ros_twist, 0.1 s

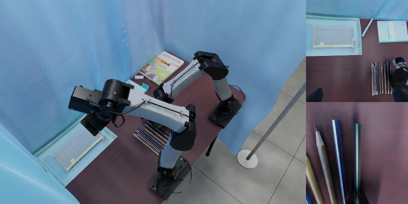R 183 71 14, -1 0 -100, -1 -100 0, 8. L 250 322 336, 51 -12 -85, 0 -99 14, 94. Camera -185 528 1005, 41 -44 -80, -75 -66 -1

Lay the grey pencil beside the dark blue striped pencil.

right_twist: {linear: {x: 0.000, y: 0.000, z: 0.000}, angular: {x: 0.00, y: 0.00, z: 0.00}}
right_gripper: {position: 0.021}
left_twist: {linear: {x: 0.000, y: 0.000, z: 0.000}, angular: {x: 0.00, y: 0.00, z: 0.00}}
left_gripper: {position: 0.095}
